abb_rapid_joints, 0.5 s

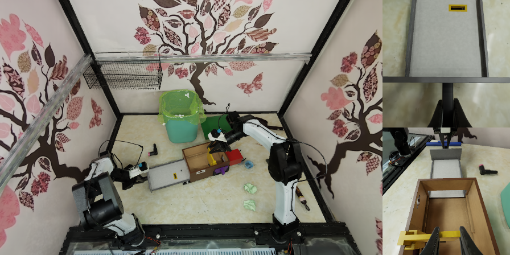R joints 19 120 100 -65 -59 -84, 345 -33 162, -24 83 -51, 96 28 0, 26. L joints 27 88 49 -58 35 102, 235 316 68, 17 -54 -82, -96 -29 0, 12. Camera -124 62 889, 64 0 -76, -2 -100 -1
T_ROB_R: MoveAbsJ [19.3,119.7,99.9,-65.3,-59.2,-84.2], vmax, fine, tool0;
T_ROB_R: g_MoveTo 26.3;
T_ROB_L: MoveAbsJ [26.9,87.8,49.5,-58.0,34.7,101.8], vmax, fine, tool0;
T_ROB_L: g_MoveTo 11.9;

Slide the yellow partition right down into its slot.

T_ROB_R: MoveAbsJ [19.6,119.7,99.5,-64.7,-59.3,-84.2], vmax, fine, tool0;
T_ROB_R: g_MoveTo 0.0;
T_ROB_L: MoveAbsJ [26.5,87.0,49.5,-58.1,33.7,100.6], vmax, fine, tool0;
T_ROB_L: g_MoveTo 0.0;
